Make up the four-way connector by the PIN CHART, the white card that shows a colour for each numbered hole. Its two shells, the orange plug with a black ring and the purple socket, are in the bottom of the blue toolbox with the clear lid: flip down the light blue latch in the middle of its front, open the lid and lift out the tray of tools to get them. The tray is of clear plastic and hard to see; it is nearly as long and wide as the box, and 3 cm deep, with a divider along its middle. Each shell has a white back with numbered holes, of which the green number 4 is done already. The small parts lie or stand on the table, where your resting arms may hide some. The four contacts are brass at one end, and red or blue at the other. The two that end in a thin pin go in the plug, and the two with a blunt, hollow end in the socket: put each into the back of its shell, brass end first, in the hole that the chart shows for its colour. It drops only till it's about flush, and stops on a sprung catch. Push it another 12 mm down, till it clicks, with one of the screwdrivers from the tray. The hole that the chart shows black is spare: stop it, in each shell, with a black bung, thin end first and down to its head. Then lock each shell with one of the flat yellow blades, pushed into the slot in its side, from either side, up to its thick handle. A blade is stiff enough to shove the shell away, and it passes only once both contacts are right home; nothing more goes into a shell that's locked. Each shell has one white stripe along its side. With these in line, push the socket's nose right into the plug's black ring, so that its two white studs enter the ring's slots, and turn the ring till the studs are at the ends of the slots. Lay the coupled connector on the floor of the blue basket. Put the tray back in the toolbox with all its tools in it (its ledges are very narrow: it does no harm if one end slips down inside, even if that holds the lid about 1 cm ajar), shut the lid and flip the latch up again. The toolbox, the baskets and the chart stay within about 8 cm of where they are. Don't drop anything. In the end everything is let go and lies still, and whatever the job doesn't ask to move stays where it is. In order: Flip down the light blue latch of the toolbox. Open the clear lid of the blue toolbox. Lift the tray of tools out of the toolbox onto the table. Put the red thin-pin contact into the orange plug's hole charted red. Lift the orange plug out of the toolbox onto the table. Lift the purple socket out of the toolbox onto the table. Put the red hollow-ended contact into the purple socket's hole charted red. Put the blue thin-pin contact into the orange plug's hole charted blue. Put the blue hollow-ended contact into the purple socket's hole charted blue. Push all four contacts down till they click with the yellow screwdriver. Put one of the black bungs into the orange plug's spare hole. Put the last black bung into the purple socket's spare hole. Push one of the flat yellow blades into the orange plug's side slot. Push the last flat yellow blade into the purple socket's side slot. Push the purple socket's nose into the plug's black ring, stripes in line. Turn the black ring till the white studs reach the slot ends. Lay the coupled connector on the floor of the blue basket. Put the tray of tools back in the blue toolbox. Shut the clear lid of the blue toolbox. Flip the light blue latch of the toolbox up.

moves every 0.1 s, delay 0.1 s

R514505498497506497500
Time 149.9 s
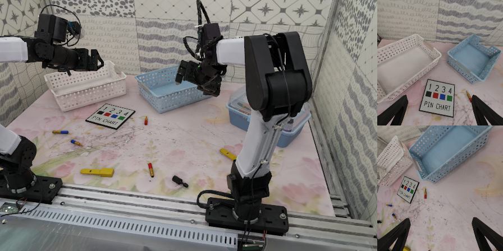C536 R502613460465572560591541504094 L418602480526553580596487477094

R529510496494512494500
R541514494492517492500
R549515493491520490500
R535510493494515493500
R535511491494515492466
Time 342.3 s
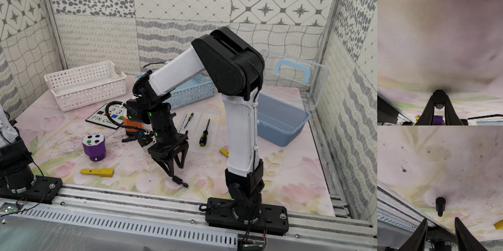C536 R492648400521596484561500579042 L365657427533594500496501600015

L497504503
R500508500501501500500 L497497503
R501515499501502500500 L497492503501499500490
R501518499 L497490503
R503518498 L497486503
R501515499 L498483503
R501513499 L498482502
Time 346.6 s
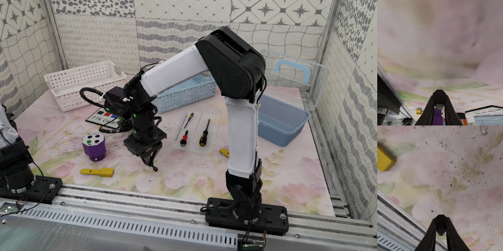C536 R469644408495599516571492570016 L364651428533594501496501600015

R455460524521507519490
R459462521519506518490
R456458522520506519490
R454457523522507520490
R459459521520506518490
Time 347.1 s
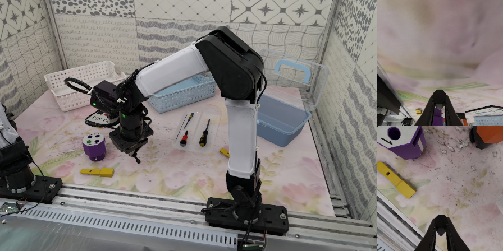C536 R457638412483593533576491564016 L364651428533594501496501600015

R456458521520507520490
R455457523521507520490
R459460520519507518490
R457459520519507519490
R456457520520508520490
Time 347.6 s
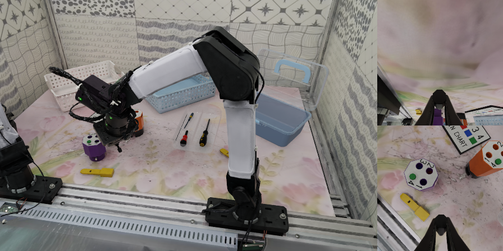C536 R446631416472583548580492560016 L364651428533594501496500600015

R459460519519508519490
R463463516518507518490
R472467514514506516490
R479473511511505513490
R484479509508504511490
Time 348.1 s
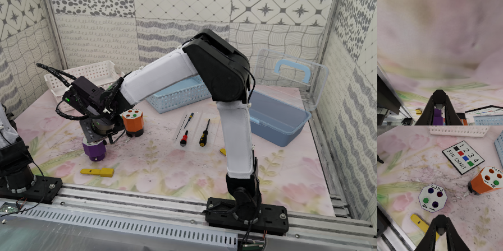C536 R436627420465571561584494555016 L364651428533594501496501600015

R487485507507503508490
R490489505506502507490
R492492504505502506490
R493492503505502505490
R492489503504502505490
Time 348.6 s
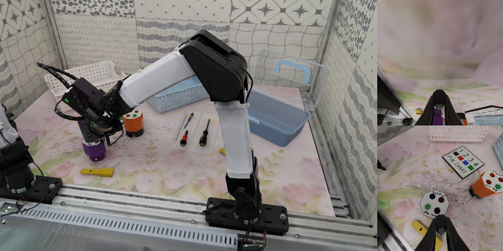C536 R434628421463568564585496553016 L364651428533594501496501600015

R493486503504502505490
R493485502504502505490
R493485502504502505490
R493485502505502505490
R493486502504501505490
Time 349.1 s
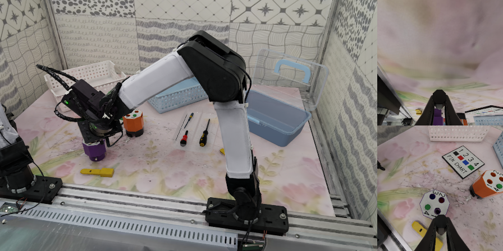C536 R434628421463567565585496552016 L364651428533594501496501600015

R495487503503501504490
R497490503502501503490
R498492502
R498493501
R498493500
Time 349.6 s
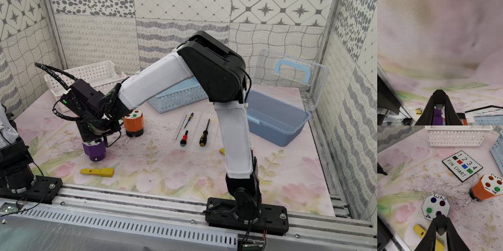C536 R433626422463564567586496551016 L364651428533594501496501600015

R498495500
R499496500
R500497500
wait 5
R500498500503499502490
R499498501507499504490
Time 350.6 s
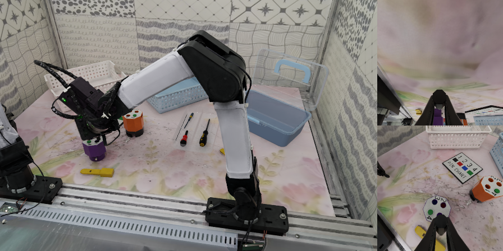C536 R432625422462563567586497551016 L364651428533594501496501600015

R498498502510500506490
R499502502512500505490
R499502504513500505490
R499499505514500506490
R498498506514500506490
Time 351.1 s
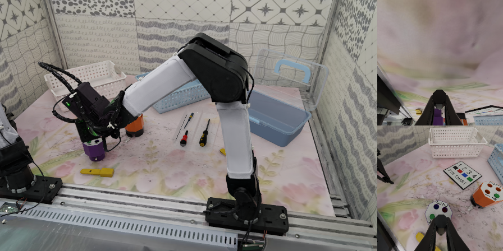C536 R431624423457551574586498551016 L364651428533594501496501600015

R498497505514500507490
R497498504514500507490
R498501504514500506490
R498503503513500505490
R499508503512500504490
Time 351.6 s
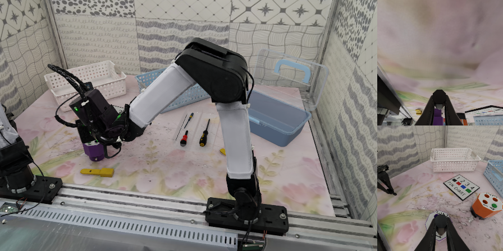C536 R430620424452536580586500551016 L364651428533594501496501600015

R499516502509500501490
R500521501506500499490
R500520500503500498490
R501522499502500497490
R502524499501500496490
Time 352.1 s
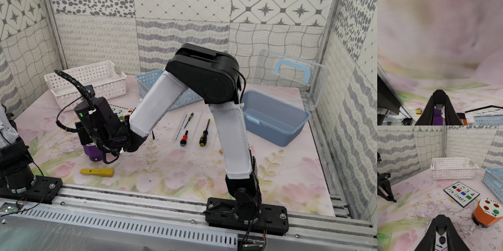C536 R429620425451525583586501551016 L364651428533594501496501600015

R503528498500499495490
R504531498500499494490
R504531498500499495490
R503528498500499495490
R503525498500499495490
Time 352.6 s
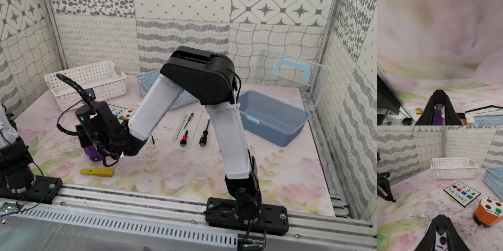C536 R429623425451525584586500550016 L364651428533594501496501600015

R503521498500499495490
R504520498500499495490
R504521498500499494490
R504522498500499494490
R504519498500499495490
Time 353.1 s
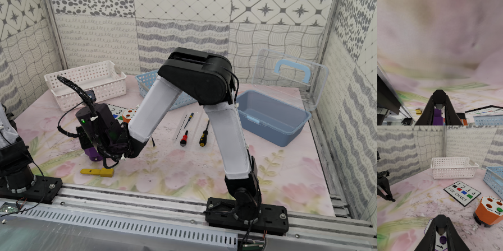C536 R429625425451525584586499551016 L364651428533594501496501600015

R502512499500499497490
R500503500
R498498500
hold
hold
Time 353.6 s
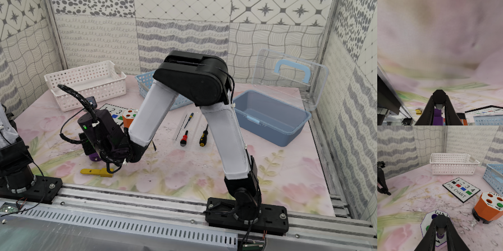C536 R430628425452526583586496551016 L364651428533594501496501600015

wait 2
R499504499
R500508499
R500512499
R500513499
R501512499
R500509500
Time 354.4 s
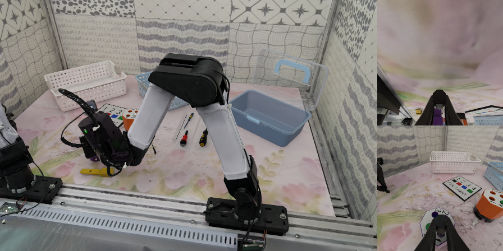C536 R430631425452527583586496551016 L364651428533594501496501600015

R500509500
R500509500
R501508500
R501505500
R501502500
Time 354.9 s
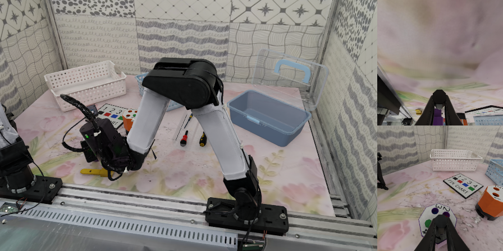C536 R430635425451527583586496551016 L364651428533594501496501600015

hold
R501502500
hold
R501502500
hold
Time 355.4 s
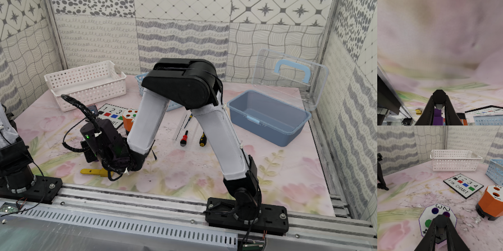C536 R430635424451526583586497551016 L364651428533594501496501600015

hold
hold
hold
R500500500499501500514 L511494508501506504490
R500500500499501500513 L522489517503511508490
R500500500499500500510 L524487519503512510490
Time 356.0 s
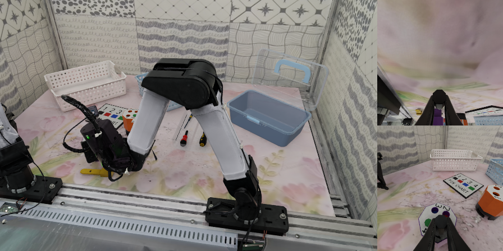C536 R430635424451527583586497551028 L367650430531595500502500600015

L526484520505511512490
L526485518504510513490
L521487516504508512490
R500492500 L523485517506509512490
R500484501 L523484519507509513490
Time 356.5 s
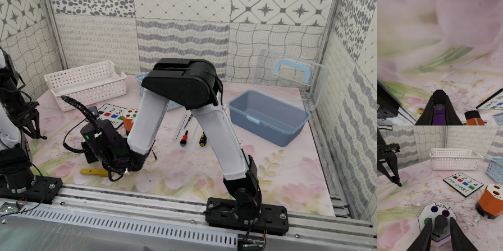C536 R430636424452528583586496551028 L379645437519598500522496597015

R499480501 L520485518507508513490
R498470501 L523483519508508513490
R497465501501500503500 L523483519509508514490
R496467502501500503500 L520484517509507513490
R499470487502498503500 L523483518511508513490
